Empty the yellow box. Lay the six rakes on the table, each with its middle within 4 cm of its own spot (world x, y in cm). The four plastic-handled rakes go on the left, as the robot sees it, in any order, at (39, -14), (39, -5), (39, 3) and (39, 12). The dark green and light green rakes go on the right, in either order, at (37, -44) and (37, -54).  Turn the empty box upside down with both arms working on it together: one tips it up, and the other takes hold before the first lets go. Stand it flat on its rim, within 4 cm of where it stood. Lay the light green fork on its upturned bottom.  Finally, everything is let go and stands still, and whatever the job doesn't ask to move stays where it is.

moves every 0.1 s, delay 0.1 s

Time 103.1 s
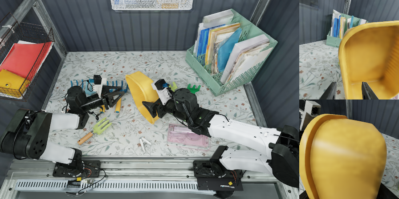C556 R495660357427532561564501576075 L464663371589505546546479413036

R495504501521494471490 L476535478466498539500
R497508501522494468490 L471536472464497544500
R499514502523494467490 L466531466464496549500
R500519502523494466490 L461530460465496553500
R500523503524494466490 L456533453464496555500
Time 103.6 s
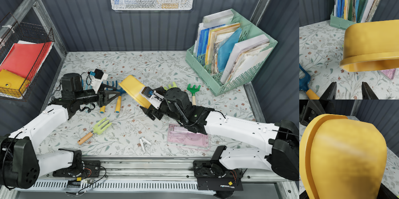C556 R492662356433542561549463579075 L459664369580542543555478420036

R501525503524495466490 L452537446463497556500
R501526504524495467490 L448543440463498555506
R502527505525495467490 L444549439464498553506
R504531506525495467490 L443551440466498550508
R505534506525494467490 L443544444470499548505
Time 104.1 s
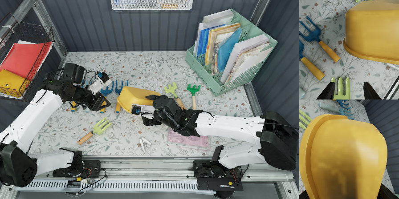C556 R490673354444552565518431570075 L446673355541588523567488427043

R506538506525494468490 L445536452477499540505
R508540506525494468490 L446531457482499533500
R508535507523495471490 L450530461487499523500
R508527507522496475490 L455529462490501516500
R507513508516499484490 L466519473493501511500
